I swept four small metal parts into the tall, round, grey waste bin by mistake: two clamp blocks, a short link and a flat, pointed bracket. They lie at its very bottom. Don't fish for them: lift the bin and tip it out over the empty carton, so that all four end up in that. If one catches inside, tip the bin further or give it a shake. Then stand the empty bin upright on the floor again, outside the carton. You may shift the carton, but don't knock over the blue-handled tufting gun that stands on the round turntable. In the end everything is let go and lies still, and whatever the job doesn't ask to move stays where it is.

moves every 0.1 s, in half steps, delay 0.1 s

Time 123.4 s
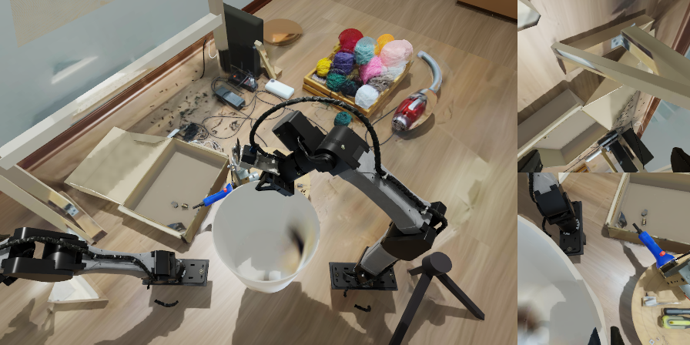C560 R497659330434575497509512599008 L324701307494577564438447558093

R506526497505498507493
R509532492506498510493
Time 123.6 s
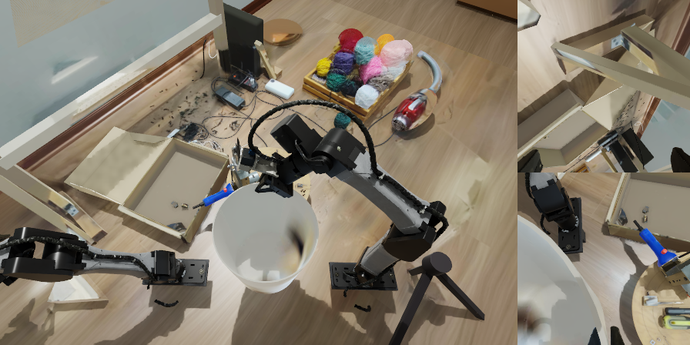C560 R498664330436576496509513599008 L324701307494577564438447558093

R510546490505498512493
R509558492505496512493
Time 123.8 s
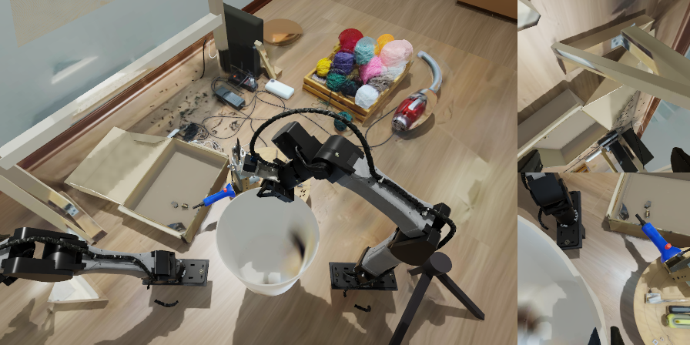C560 R500669328436577496509513599008 L324701307494577564438447558093

R503574495505496512493
R499582497505496515493
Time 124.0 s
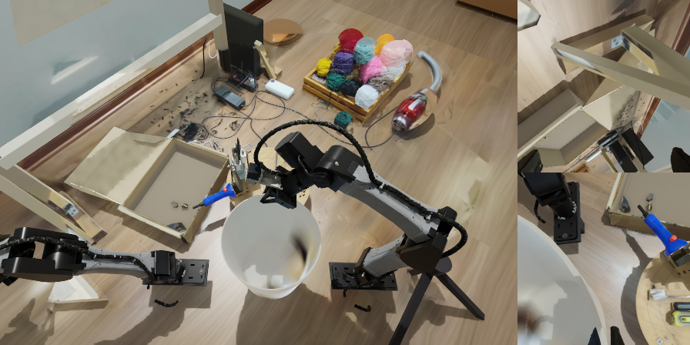C560 R502678328437577495509513599008 L324701307494577564438447558093

R495586497505496515493
R491584499506496517493
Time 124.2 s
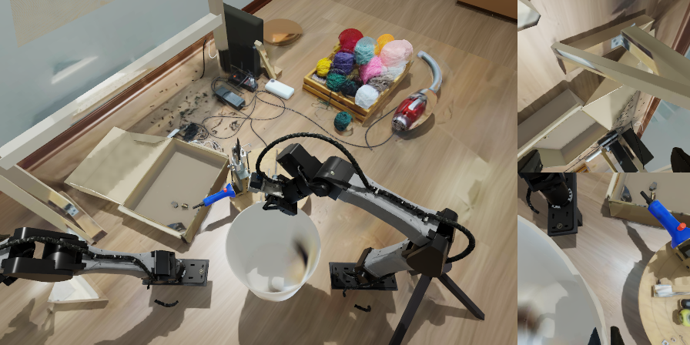C560 R503689327437578495509514599008 L324701307494577564438447558093

R487568502506496517493
R484558504505496519493
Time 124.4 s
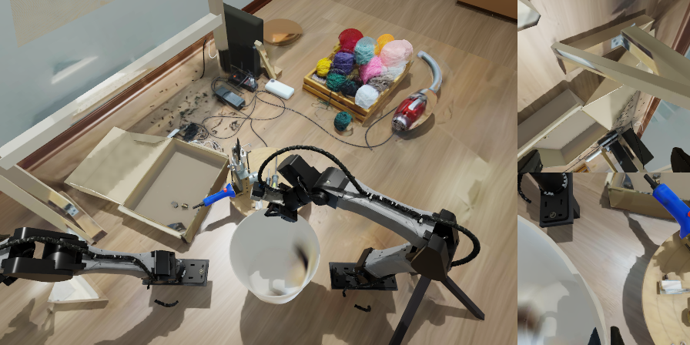C560 R504699326438578495509514599008 L324701307494577564438447558093

R481552505503496515493
R481552505500496512493
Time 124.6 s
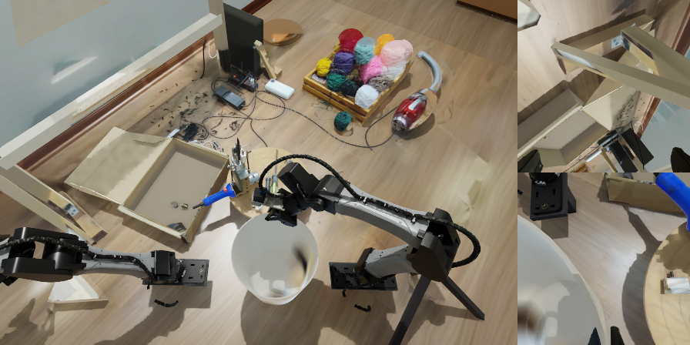C560 R504705327437577495509513599008 L324701307494577564438447558093

R482540503500496512493
R484534500499496509493
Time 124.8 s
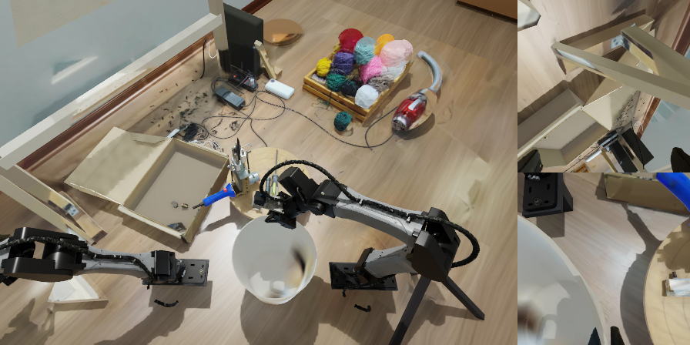C560 R504710327436577496509512599008 L324701307494577564438447558093

R488526497498496508493
R488520497498496508493
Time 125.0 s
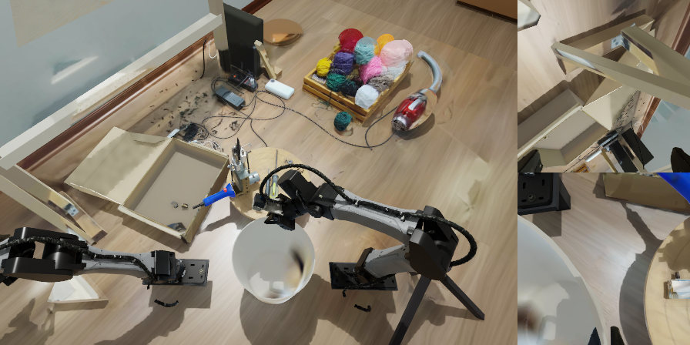C560 R504713327436576496509512599008 L324701307494577564438447558093

R489516496496496507493
R490516494495496504493
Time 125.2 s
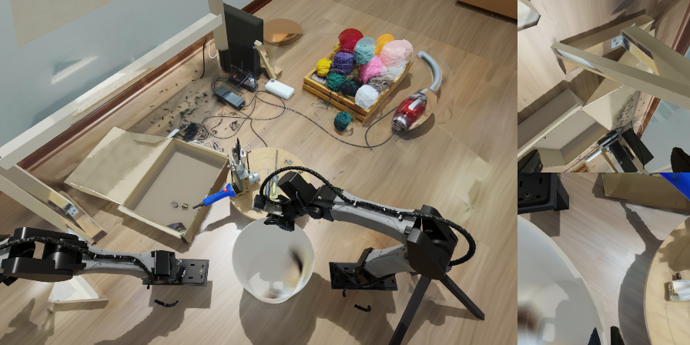C560 R503714327435576497508511599008 L324701307494577564438447558093

R500526496497496498493
R508538498500498493493
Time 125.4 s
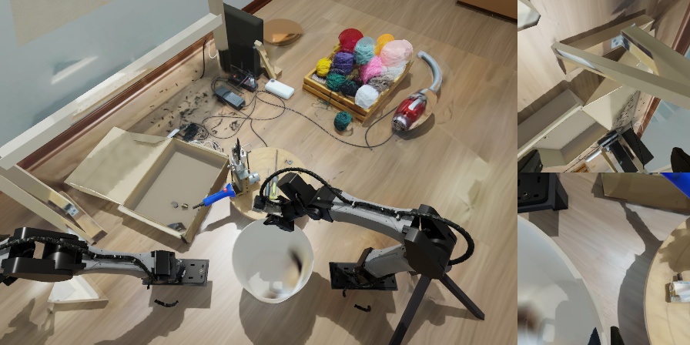C560 R503715328434575497508511599008 L324701307494577564438447558093

R520552498502498485493
R530566501503498479493
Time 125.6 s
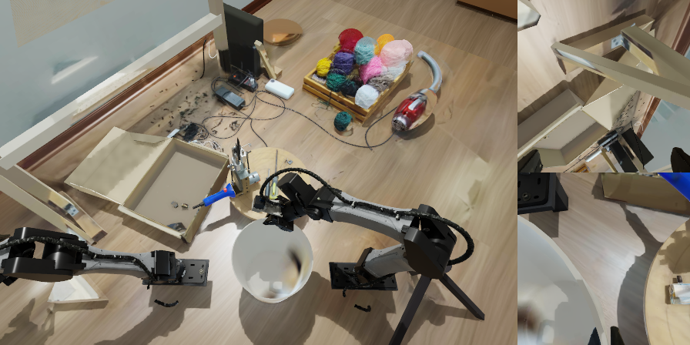C560 R503715328434575497508511599008 L324701307494577564438447558093

R530564501503500479540
R530564501503500479540
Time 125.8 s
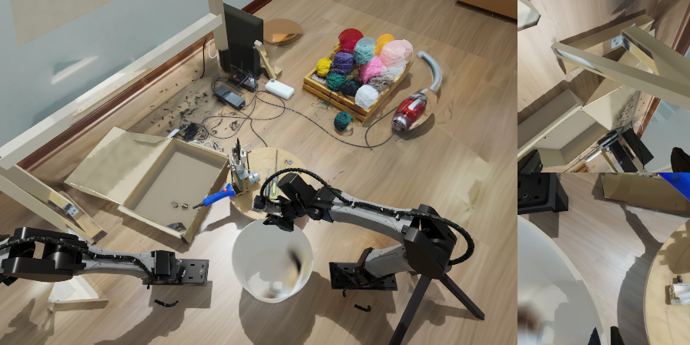C560 R503716328434575498508510599019 L324701307494577564438447558093

R529558498501500478527
R533558496498500476500
